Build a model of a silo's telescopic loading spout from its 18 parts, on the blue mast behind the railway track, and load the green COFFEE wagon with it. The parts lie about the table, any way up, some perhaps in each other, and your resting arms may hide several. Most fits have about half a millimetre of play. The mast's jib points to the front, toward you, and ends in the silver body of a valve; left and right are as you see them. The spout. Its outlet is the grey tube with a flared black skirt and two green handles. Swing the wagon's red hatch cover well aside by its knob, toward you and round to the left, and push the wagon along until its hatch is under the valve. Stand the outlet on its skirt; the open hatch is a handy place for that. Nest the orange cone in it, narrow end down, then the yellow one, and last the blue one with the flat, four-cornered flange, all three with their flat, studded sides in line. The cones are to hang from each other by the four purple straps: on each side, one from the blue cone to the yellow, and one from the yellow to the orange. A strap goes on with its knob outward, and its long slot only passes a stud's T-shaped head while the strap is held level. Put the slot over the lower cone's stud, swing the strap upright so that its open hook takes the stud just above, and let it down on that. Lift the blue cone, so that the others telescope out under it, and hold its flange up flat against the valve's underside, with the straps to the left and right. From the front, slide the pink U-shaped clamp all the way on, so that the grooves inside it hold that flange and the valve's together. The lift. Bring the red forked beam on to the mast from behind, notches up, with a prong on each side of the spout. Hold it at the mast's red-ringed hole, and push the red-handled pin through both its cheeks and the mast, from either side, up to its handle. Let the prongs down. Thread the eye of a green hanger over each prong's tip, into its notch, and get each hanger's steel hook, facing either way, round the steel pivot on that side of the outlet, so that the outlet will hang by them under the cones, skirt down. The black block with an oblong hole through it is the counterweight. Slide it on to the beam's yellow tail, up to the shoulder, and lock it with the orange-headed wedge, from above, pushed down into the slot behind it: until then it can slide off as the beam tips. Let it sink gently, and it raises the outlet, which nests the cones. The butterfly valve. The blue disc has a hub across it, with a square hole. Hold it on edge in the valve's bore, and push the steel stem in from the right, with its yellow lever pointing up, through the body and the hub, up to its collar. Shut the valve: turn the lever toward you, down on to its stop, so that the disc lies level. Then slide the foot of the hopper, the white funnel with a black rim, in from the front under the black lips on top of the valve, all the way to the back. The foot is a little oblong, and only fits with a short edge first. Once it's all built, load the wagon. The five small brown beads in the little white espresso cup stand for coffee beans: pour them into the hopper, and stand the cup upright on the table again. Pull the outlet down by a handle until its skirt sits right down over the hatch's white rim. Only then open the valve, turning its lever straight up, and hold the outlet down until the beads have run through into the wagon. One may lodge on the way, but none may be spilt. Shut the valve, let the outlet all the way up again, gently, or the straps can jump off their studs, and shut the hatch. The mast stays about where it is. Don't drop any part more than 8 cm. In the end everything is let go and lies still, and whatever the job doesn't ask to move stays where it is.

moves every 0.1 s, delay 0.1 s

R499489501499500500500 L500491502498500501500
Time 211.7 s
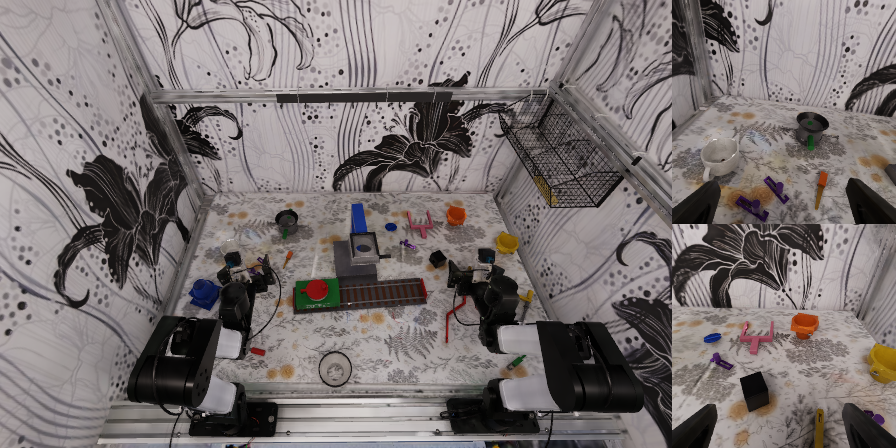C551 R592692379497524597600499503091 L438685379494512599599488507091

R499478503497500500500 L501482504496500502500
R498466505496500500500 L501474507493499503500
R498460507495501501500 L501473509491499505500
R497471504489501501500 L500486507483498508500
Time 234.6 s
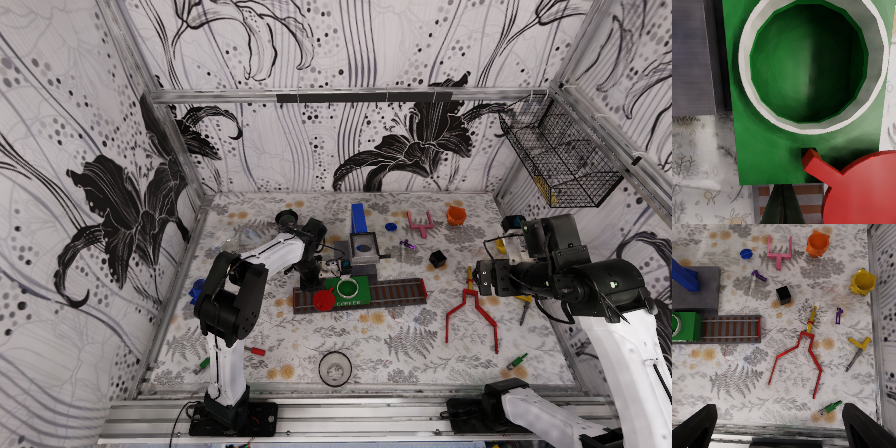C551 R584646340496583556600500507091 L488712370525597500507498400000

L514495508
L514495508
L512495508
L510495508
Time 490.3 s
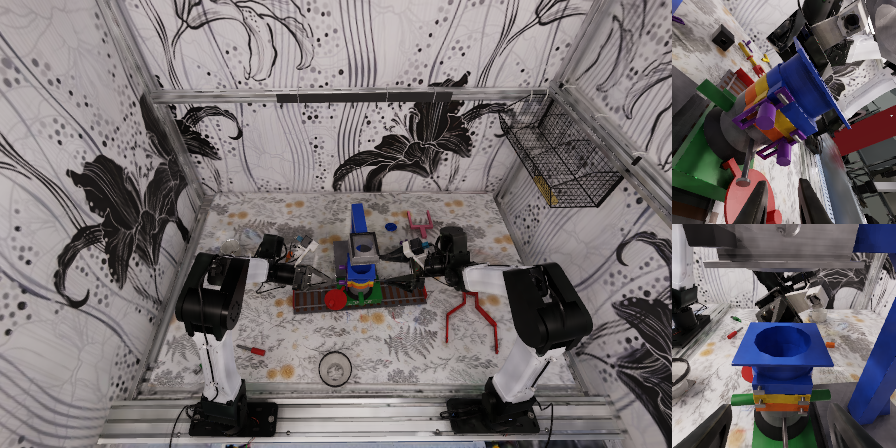C551 R530684367401513499499500600070 L496692364598512488503419441023

R509504504500506495495
R518507508501513490495
R527512511501518484492
R531518512501520480495
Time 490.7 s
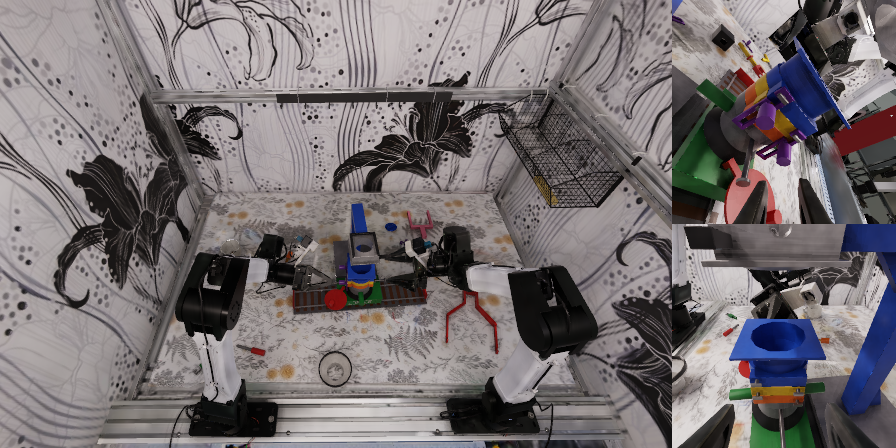C551 R533683369402517504504498600065 L496692364598512488503419441023

R534529510498519476493
R537536509496518474495
R540538509495517473493
R543535510496515472495
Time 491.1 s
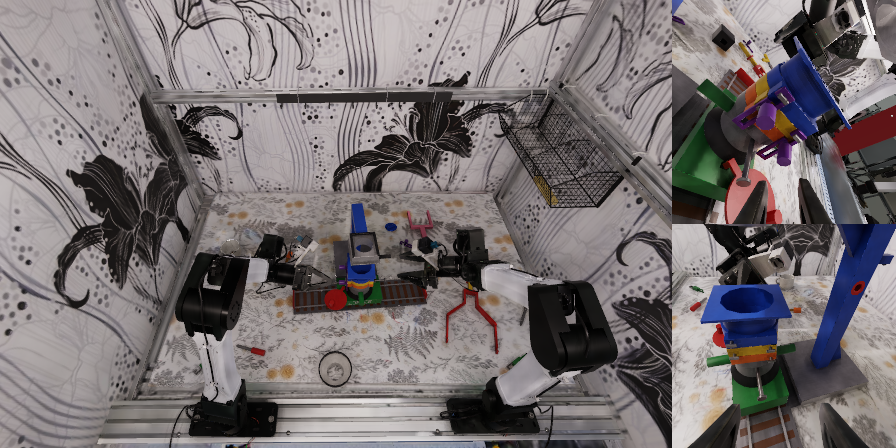C551 R544687372409535522522495598057 L496692364598512488503419441023

R545531510496513471493
R547529510496511470495
R535524505496507477500
R536524503495505477495
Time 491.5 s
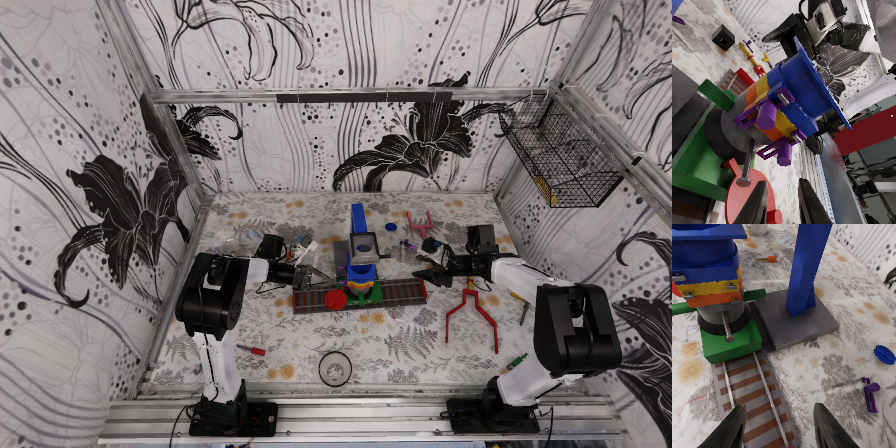C551 R557694376424557532532489594049 L496692364598512488503419441023

R539525503493504476495
R534522503493504480500
R538524504492503479500
R541528501490502477500
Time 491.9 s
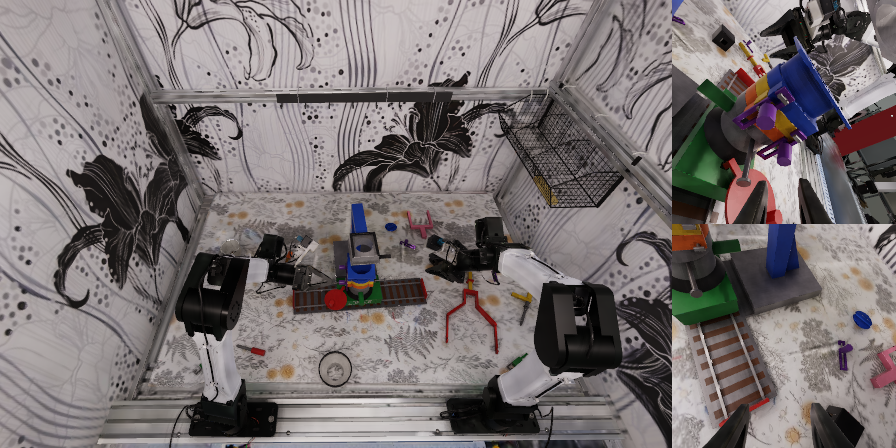C551 R567695379438570535534484593045 L496692364598512488503419441023

R537526502490501480500
R540524502490500479492
R542523500489499478492
R539522499489499480495
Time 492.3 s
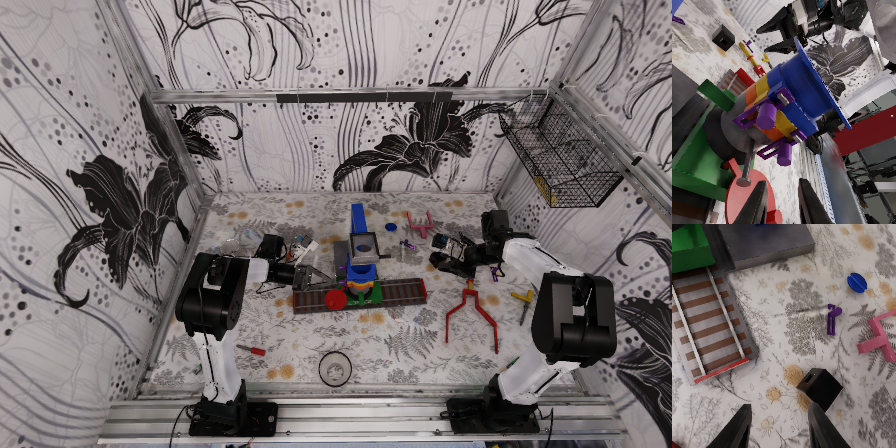C551 R578698383452581533532481593040 L496692364598512488503419441023

R542521499488499479495
R544521498487498478500
R542520498487497480500
R544519498487496480500
